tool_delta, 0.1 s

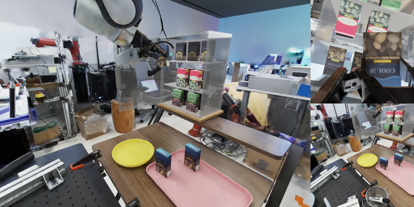R 28 8 663, 72 40 57, -68 23 69, 52. Camera 427, 0 32 95, 100 0 0

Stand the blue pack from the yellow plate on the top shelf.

R470486520502490518501
